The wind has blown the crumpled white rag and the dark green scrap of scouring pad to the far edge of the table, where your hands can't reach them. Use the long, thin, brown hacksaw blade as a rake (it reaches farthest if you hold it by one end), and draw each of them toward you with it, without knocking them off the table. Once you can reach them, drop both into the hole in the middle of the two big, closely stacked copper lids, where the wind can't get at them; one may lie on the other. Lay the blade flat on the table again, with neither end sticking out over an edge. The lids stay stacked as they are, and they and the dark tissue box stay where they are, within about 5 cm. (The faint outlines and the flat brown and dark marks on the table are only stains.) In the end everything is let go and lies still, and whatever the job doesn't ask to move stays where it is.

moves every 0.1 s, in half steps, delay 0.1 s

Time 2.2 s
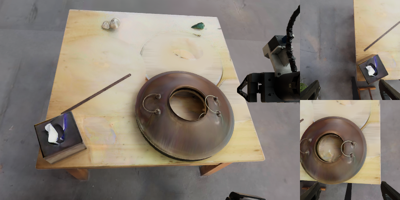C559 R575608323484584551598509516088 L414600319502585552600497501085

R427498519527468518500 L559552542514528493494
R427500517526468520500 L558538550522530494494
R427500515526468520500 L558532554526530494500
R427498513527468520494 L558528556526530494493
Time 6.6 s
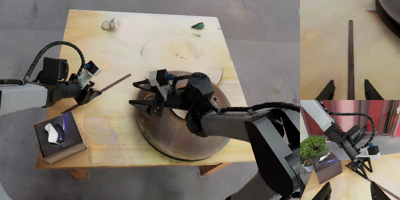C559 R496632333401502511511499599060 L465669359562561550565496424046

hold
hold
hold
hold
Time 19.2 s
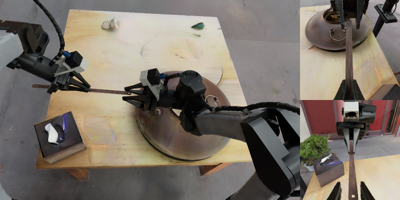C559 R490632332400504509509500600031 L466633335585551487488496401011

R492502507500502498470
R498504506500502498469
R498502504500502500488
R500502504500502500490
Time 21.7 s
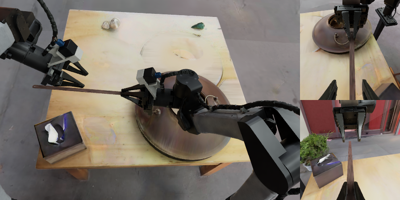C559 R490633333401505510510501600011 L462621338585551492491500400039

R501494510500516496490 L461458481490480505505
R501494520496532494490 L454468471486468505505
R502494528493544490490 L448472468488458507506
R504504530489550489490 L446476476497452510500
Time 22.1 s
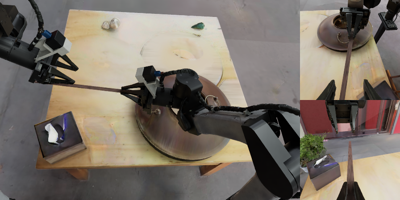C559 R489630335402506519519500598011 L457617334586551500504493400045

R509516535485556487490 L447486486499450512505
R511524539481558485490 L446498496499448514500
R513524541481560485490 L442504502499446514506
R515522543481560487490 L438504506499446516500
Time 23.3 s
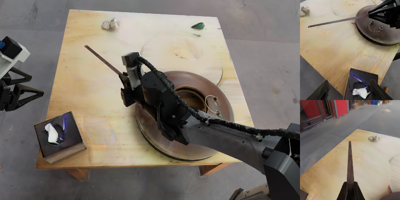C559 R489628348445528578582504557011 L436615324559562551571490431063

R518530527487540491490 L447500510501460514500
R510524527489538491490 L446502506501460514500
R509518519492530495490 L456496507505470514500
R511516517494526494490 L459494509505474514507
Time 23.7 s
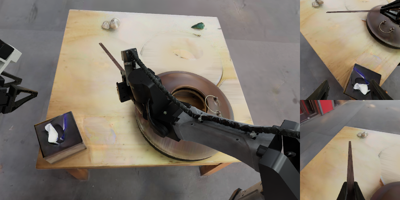C559 R491630351460534585591502542011 L432616323549565558581489443064

R509516515494524494490 L459496511505474514507
R505516516494524494490 L457496509505474514500
R503516516494524494490 L458494507505472514500
R503516516494524494490 L456492507505472514500
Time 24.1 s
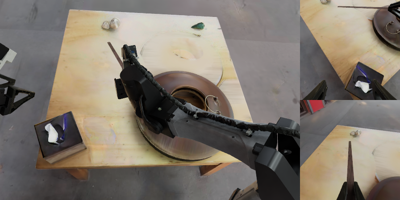C559 R491630353469537588595501533011 L429616323543567561587490451069

R505516514496522496490 L460494507505476514500
R505516510498516496490 L467494510507482512500
R504518506498510498490 L471494512507486512500
R500516504498508498490 L475492512507490512500
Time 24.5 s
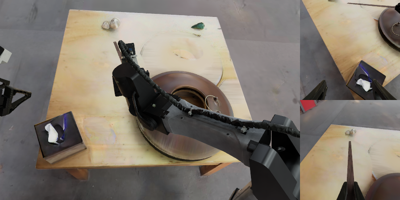C559 R492630353475538589596500527011 L428616322539567563589490456069

R498514504 L475492512509492511500
R496512504 L477490512509492511500
R496510504 L481492511509494509500
R498506504 L489494509505496508500
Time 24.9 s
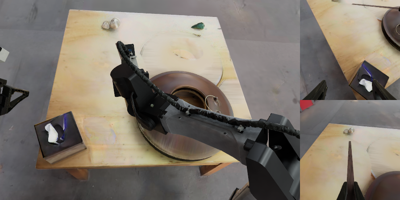C559 R492632354477539589597499525011 L426615323535567565590494458069

L492498505
hold
hold
hold
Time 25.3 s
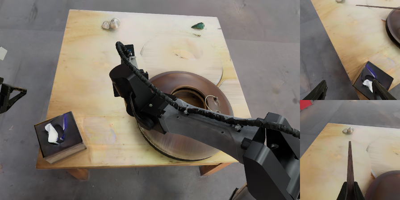C559 R492632354478539589597499524011 L424615324532567566591497459069

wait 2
R508492528500492500490
R518486555502486500490
R523482575502482500490
R528480586502478500490
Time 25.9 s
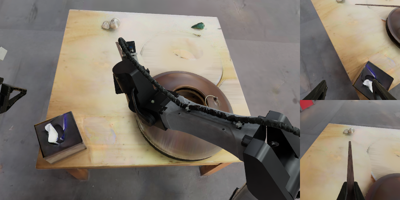C559 R495631360476539589597500526011 L424615324532567566591497459069

R516478581502472500490
R507478574502468500490
R505480572502468500490
R505482574502468498490
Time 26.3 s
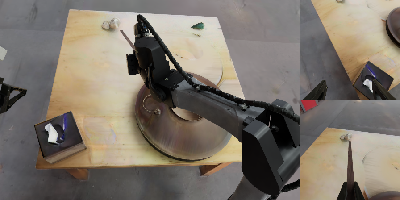C559 R500627375469538587594501533011 L424615324532567566591497459069

R505486572500468498490
R491498571500472496490
R479510570498476496490
R470518562496480496490
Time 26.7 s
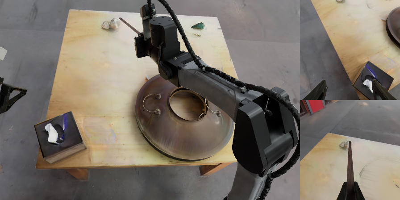C559 R501624391461536585591501541011 L424615324532567566591497459069

R462526559496484494490
R462526561496486494490
R466524559496490496490
R470540552496492496490
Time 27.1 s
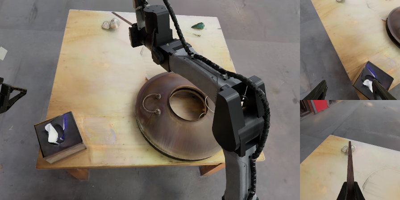C559 R495626401458536583589500545011 L424615324532567566591496459069

R475556548496494496490
R484572535496494496490
R492578523496494496490
R499570512496494496490
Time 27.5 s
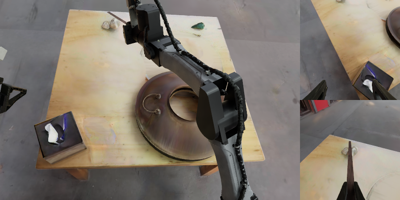C559 R491637407458539582589500546011 L424615324532567566591496459069

R499552510
R504538502
R509532491
R520524471
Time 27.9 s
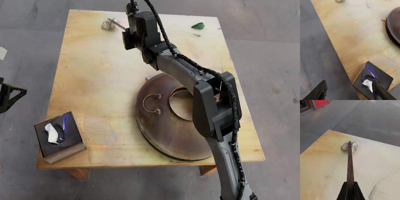C559 R491643407457538582589500546011 L424615324533567566591496459069

R529508454498496496490
R541494431492496495490
R546486419489496493490
R550488410489496493490
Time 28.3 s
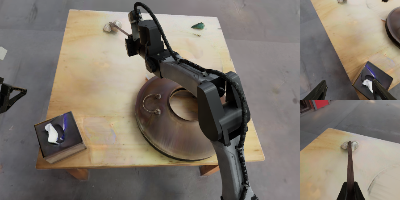C559 R495642400458539582589500546011 L424615324533567566591496459069

R550490410490496495490
R550492410492496495490
R550494410492496495490
R550496410494496496490
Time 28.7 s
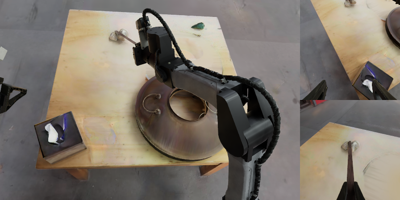C559 R502640387458542580589500546011 L424615324533567566591496459069

R550498410494496496490
R548502410496496498490
R548504408
R546504411
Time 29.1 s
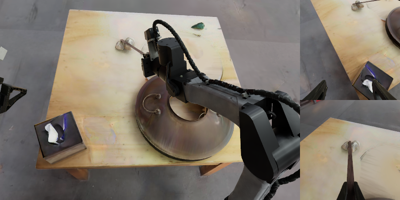C559 R510639374459544580589500546011 L424615324533567566591496459069

R542504413
R538504419
R536504421
R535504421
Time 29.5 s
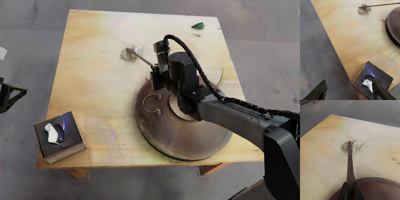C559 R517639361459544580589500546011 L424615324533567566591496459069

R533504421
R524480438
R517456455
R508428475
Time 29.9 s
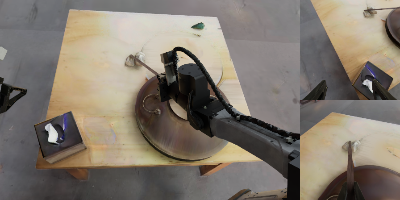C559 R520637353458544579588500547011 L424615324533567566591496459069

R503408488
R500426494
R501460488
R507500481496498496490
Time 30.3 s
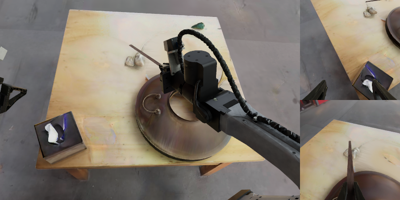C559 R520624354458543580588500547011 L424615324533567566591496459069

R505510484494498496490
R503502486
R501498488
R501494490
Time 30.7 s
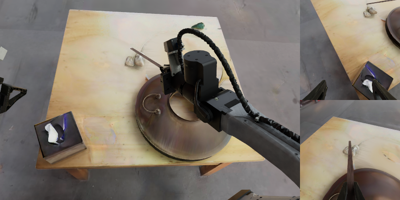C559 R521626353459546579589500546011 L424615324533567566591496459069

R501494492
R500498494
R500504496
R500508496
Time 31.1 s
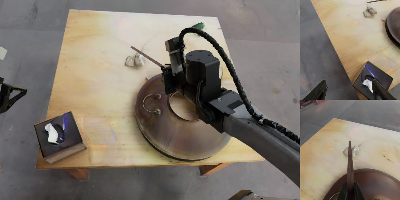C559 R521624352458544579589500546011 L424615324533567566591496459069

R500508498
R500506498
hold
hold
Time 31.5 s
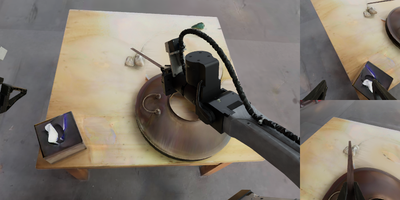C559 R521625352458545579588500547011 L424615324533567566591496459069

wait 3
R525498516504506500490
R550500533504512502490
R572498547506516502490
R559494542508514501490
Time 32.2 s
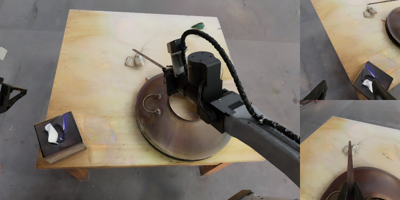C559 R528626356463545581591500541011 L424615324533567566591496459069

R555494542508514501490
R555500544508514501490
R570502553508516501490
R557506544506514500490
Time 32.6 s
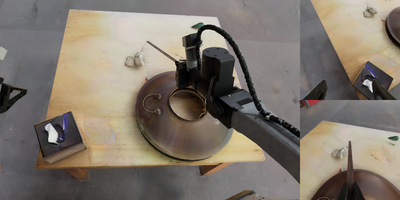C559 R536624361468541585594500535011 L424615324533567566591496459069

R555510542506514500490
R557506546506514500490
R570508555506518500490
R559506546504514500490
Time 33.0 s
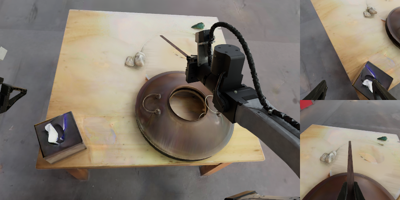C559 R546626366475540588596500527011 L424615324533567566591496459069

R555498546508514499490
R560486552512514501490
R571484561512518501490
R558482552510514501490
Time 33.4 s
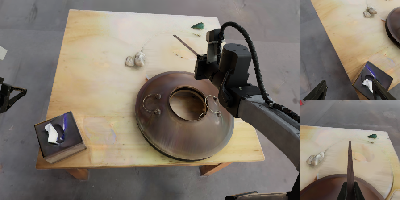C559 R557629372484540590598500517011 L424615324533567566591496459069

R556478554512514501490
R562476556514516501490
R573480565514518501490
R562482552512516501490
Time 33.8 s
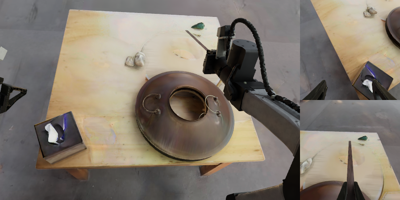C559 R565628378490537592599500511011 L424615324533567566591496459069

R554486558512514501490
R553490568512514501490
R554492576512514501490
R546506581508512499490
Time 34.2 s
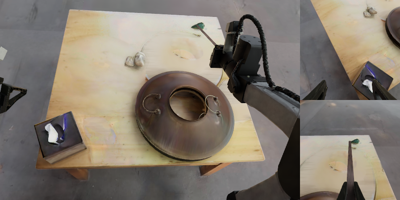C559 R572630386495535593600500505011 L424615324533567566591496459069

R532508578508508499490
R519508575508506499490
R514504553508504501490
R513502545508504501490
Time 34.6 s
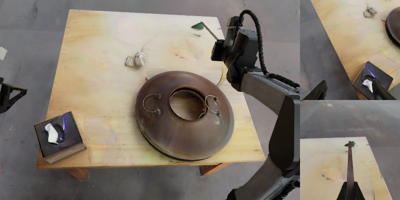C559 R575634395498535594600500503011 L424615324533567566591496459069

R513498543508504499490
R511498547508504499490
R511500543506504500490
R513502537
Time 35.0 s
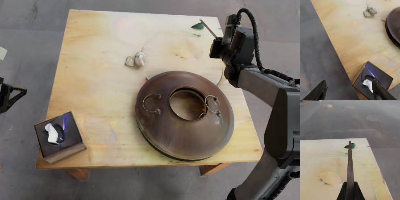C559 R575635400498534594600500503011 L424615324533567566591496459069

R512502533
R512502533
R512504533
R512504531
